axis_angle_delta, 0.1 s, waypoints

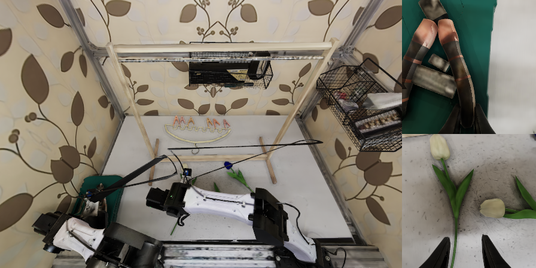R 204 123 80, 50 -9 -86, -14 -99 2, 38. L 126 451 69, 50 5 -86, 11 -99 0, 16. Camera -58 63 802, 64 1 -77, 1 -100 0

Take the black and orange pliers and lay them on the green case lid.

right position: -0.1 0.0 0.0; rotation: -0.55 0.71 0.44 0.6; gripper: 3.7
left position: 0.3 -0.3 0.2; rotation: -0.11 -0.91 -0.39 1.2; gripper: 0.0
